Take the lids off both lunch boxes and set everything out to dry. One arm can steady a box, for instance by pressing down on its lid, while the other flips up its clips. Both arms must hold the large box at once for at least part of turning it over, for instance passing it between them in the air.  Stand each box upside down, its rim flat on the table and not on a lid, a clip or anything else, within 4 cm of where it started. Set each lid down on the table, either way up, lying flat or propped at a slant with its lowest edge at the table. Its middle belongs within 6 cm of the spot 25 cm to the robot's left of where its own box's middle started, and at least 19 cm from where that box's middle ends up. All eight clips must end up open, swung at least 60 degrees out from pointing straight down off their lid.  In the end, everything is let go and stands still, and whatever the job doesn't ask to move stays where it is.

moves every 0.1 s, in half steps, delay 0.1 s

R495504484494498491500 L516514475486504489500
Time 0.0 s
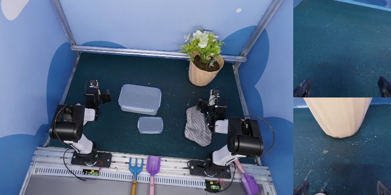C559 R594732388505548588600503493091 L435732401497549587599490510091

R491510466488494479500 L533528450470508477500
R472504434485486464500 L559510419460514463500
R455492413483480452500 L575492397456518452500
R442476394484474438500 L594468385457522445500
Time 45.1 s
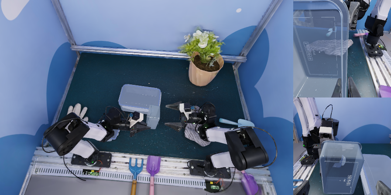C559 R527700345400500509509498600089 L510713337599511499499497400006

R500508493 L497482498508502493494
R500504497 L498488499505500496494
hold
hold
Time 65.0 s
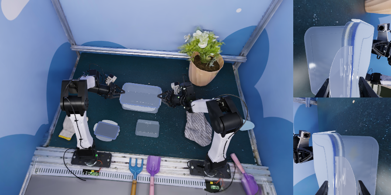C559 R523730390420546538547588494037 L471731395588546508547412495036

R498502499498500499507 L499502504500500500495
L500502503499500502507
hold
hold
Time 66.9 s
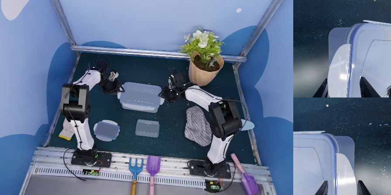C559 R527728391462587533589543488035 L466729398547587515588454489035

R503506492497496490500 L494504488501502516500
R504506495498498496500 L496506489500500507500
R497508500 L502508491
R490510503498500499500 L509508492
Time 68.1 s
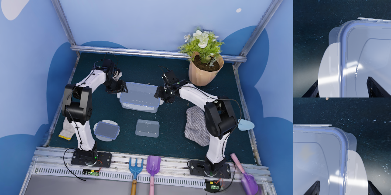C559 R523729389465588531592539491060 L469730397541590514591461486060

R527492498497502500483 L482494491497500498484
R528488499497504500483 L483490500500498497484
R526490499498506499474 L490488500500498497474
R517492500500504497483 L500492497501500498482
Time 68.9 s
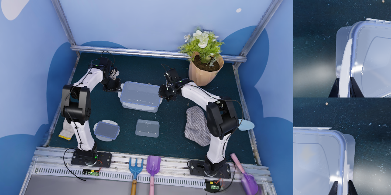C559 R525727390465588532591540490007 L465727398540590516592462489011

R512500494498500499493 L505502486497504498490
R512500494498500499494 L505502486497504498490
R511500496498498499494 L505502486497504498490
R511500496 L505502486
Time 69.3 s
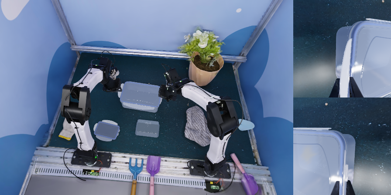C559 R525727390465588532591540488006 L465727398540590516592462488010

R511500496 L505502486
R511500496 L505502486
R509500494 L505502486
R509500494 L505502486
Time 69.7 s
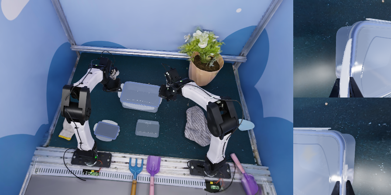C559 R525727390464588531590541488005 L465727398540590516592462488010

R508500496 L504502488
R508500496 L504502488
R505500496 L503502490
L500502493
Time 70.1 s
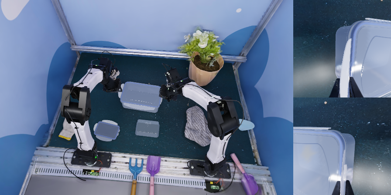C559 R526727390464588530591540489004 L466727397541590515591461488010

L501502496
hold
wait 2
R501500498 L490504497500496517490
R504500495498496499497 L482506497499492534490
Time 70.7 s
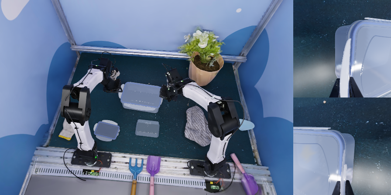C559 R527727389465589530591540489004 L466727397541590515591461487010

R506496495 L491502498501492541490
R510492497500494500497 L499498502502490544490
R520490497499494502497 L516496502502490531490
R528490496500492503497 L531494506501490518490
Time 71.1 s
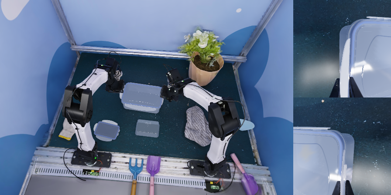C559 R529727388466589529592538490003 L468727395524596516596478485010

R544490495502492504497 L548496509502488511490
R556490495504494505497 L562496514502488507491
R568490496504494505497 L574496515504488505491
R572490497504494505498 L577496518504488505491
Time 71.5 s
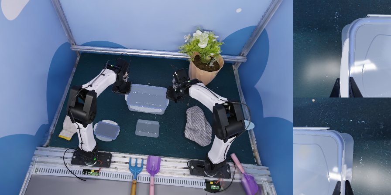C559 R539727387466590528592538491003 L478726392520597514597483485009

R570490500504496505498 L573496520505488504491
R564492501504496505498 L569498522506490505491
R548494496499498504498 L555498517503492500491
R534496491496500505498 L546500509500496497491
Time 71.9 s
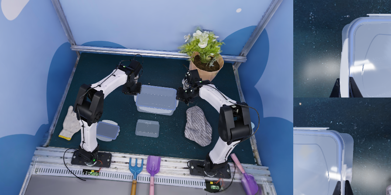C559 R551726386465590528592538491002 L491726391518597514597484484009

R512496487485502506498 L524496505486498489491
R499494484473504510498 L512492504473498482491
R491488498470504510498 L504488515470496477491
R483488512470502510498 L496488525471494476491
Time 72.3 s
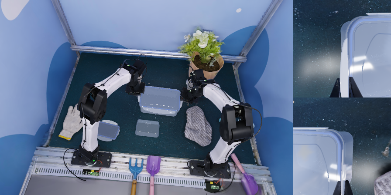C559 R554725384466592521592537487002 L494725390523597505596478484009

R485490536488502509499 L495492549490492483491
R492492554505504506499 L499496567507490490491
R495492554514504505499 L503498570519490494491
R493490555519504504499 L503496572525488494491
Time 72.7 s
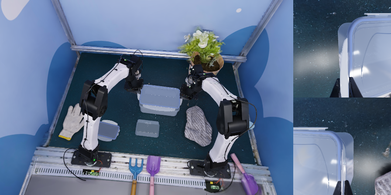C559 R554725388466592518592537486002 L493725393528596500595472486009

R493488552521504506499 L502492567526488495491
R494486548519504504499 L501492561524488495491
R492476534516504505499 L495480549522488497491
R492468524514504505499 L491466541521488496491
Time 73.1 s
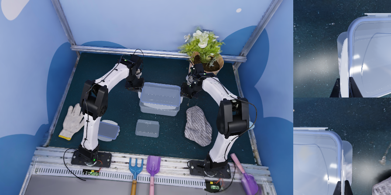C559 R555725391467592523593536488002 L495726397530595505594471484009

R490458520514504508499 L491456536521488496491
R486448519517504508499 L492448534521488496491
R487452518516504509499 L492450534521488496491
R487460518514504508499 L489458534518488496491
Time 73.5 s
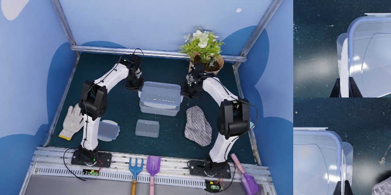C559 R555722391467591526593536489002 L494723397531595508594471484009

R487468518510504507499 L490468533515488496491
R487474518510504507499 L490474533514490498491
R487474518510504507499 L490476533514490498491
R487476518510504507499 L490474533514488498491
R488476516508504506499 L493476532514490498491
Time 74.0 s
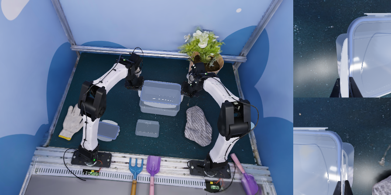C559 R555721392467590527592537490002 L494722397531595509594471483009

R489478514507504508499 L497478528512492497491
R493482510504504505499 L499484524508492496491
R492486507501504506499 L502488521505492496491
R493490502499504504499 L502492517505494496491
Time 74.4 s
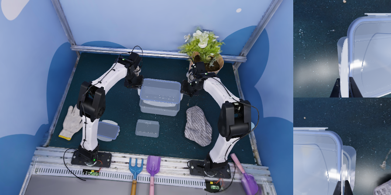C559 R554719393466589530592538492002 L494720399531594513594472483009

R494494501 L503494512504494498491
R497498498 L504496508
R498500496 L505498506
R498502496 L505498504
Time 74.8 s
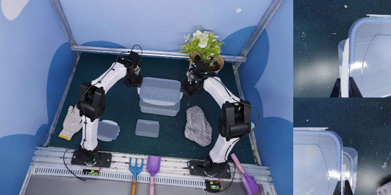C559 R554718394466589532592539491002 L493719400530594515595472485009

R498502493 L506498502
R498502493 L504500501
R498502496 L504500501
R498502496 L504500501
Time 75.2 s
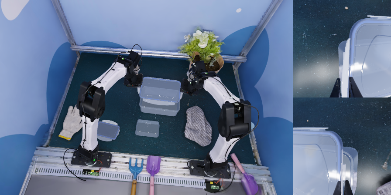C559 R554718394466589531592539490002 L493719401530594516595472486009

R498502496 L504500501
L504500501
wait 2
R478498506501504506499 L480502497500508500491
R455494513503512510499 L458500493499516502491
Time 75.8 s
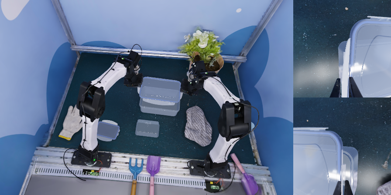C559 R554718394466589531591539489002 L493719401530594516595472486009

R407492517504514515499 L414500495498520503491
R368488523507516518499 L375500493498522506491
R345492526507514518499 L353498492498522506491
R340504530507512518499 L349500491497520508491
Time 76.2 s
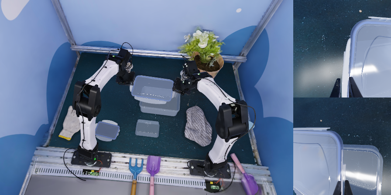C559 R535714394459584535587548485002 L475718405529594516595474482009

R349520531506512515499 L354506490495520506491
R356530529505512514499 L362512486495522506491
R353530529506512512499 L362512491495522506491
R349526534508514513499 L358510496496524505491
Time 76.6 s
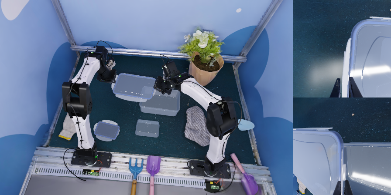C559 R509714395452580537581556485002 L450718407526595516595477481009

R347528537508514513499 L356514502496524505491
R348534536508516513499 L359524504494524505491
R359544534506514512499 L368538506492522504491
R368552533504512511499 L377542507489522504491
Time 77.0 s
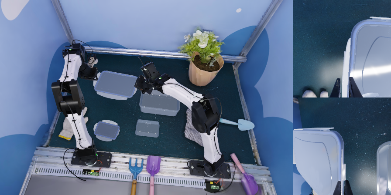C559 R483714398445573540575564485002 L423717412522596519596482478009

R387564530498508509499 L396550509488518503491
R401576525495504506499 L410556510486514505491
R433596532489502504499 L442574514480510503491
R457614537484500501499 L466588519476506502491
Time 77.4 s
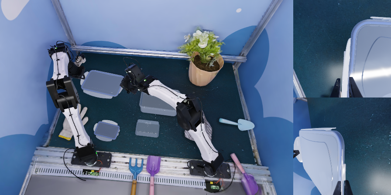C559 R465719402440569541569570483002 L406723417519597517596485476009

R479618544486500499499 L486598529479506502491
R492616547488498499499 L494600535483504502491
R500598527494500498499 L501582516490506500491
R503580512501502496499 L502562501497508500491
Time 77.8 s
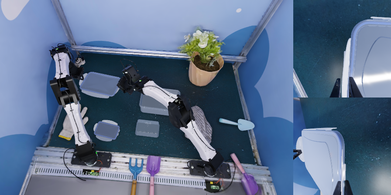C559 R462732409439570538567571478002 L403736424518598511596485476009

R499566492 L497546478498508499491
R494560481 L495532466498508499491
R490546477508502496499 L493510462503508500491
R490540470505502496499 L494510455501508498491
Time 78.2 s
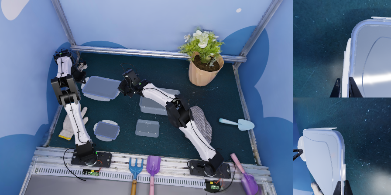C559 R461739407439570537567570478002 L402742422518598512596486476009

R491536468508502496499 L496522452501508496491
R492536467509502494499 L498530453502510494491
R494538468513502492499 L501534453503510492491
R496538472516502489499 L501530458506510492491
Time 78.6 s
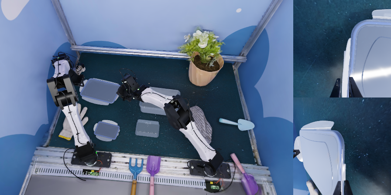C559 R459743401439569539568571480002 L400745417518597514596486476009

R502536474513500490499 L507526455503508492491
R506534475511500488499 L510528450497506490491
R509528482508498489499 L512528454493504490491
R510524487507498488499 L514526458490504490491
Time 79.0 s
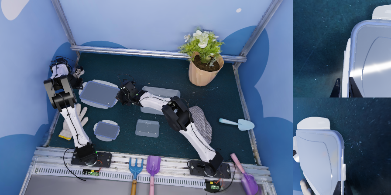C559 R459746397440569540569570481002 L400746414519596519596486475009

R512520494505496486499 L516518465487504490491
R514516498505496486499 L518514469486504492491
R514510505506498489521 L517510478489504492514
R513504512507498490521 L516508485490506493513
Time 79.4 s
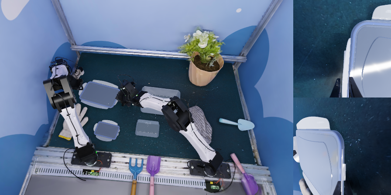C559 R459747397440570540569570481006 L400746413519596519596486475010

R512502514509500492515 L516508485490506493511
R515508516510502490500 L518516473488508493500
R516508519511502488500 L519526462483510492500
R517508520511504488500 L521528458480510493500
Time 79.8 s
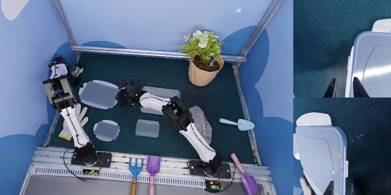C559 R458746396439570537569570481021 L399743417518595523596487477021

R517508520513504490500 L520528457480510493500
R516508522514504491500 L520528457480510493500
R514508521512502491500 L519528459482510494500
R513508520512502491500 L515526464485508494500
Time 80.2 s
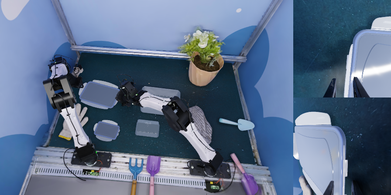C559 R459746396440571538570569482021 L399744415519596521596486476021

R511508516509504494500 L512522471486506495500
R509506512505504496500 L509516482491504496500
R507508508 L504508491
R503508502
